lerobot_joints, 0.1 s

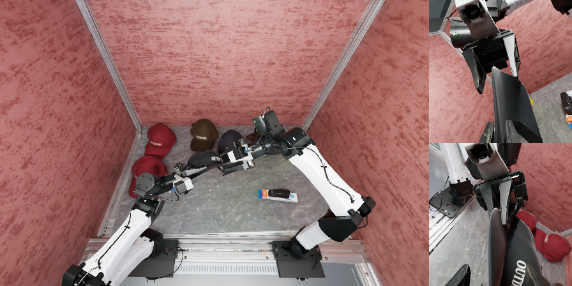R joints 35 91 107 -65 -53 -71, 211 16 386, -15 87 -46, 82 37 43, 48. L joints -19 46 27 38 52 28, 194 91 359, 28 -94 20, -64 -34 -69, 10. Camera -117 60 890, 63 -1 -77, 1 -100 1
{"right_j1.pos": 35.4, "right_j2.pos": 91.0, "right_j3.pos": 107.3, "right_j4.pos": -65.0, "right_j5.pos": -53.4, "right_j6.pos": -71.1, "right_grip.pos": 53, "left_j1.pos": -19.2, "left_j2.pos": 46.0, "left_j3.pos": 27.5, "left_j4.pos": 38.3, "left_j5.pos": 51.7, "left_j6.pos": 28.4, "left_grip.pos": 11}

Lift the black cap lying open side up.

{"right_j1.pos": 36.9, "right_j2.pos": 90.5, "right_j3.pos": 105.5, "right_j4.pos": -59.7, "right_j5.pos": -52.0, "right_j6.pos": -68.5, "right_grip.pos": 54, "left_j1.pos": -19.2, "left_j2.pos": 46.0, "left_j3.pos": 27.5, "left_j4.pos": 38.4, "left_j5.pos": 51.7, "left_j6.pos": 28.4, "left_grip.pos": 0}
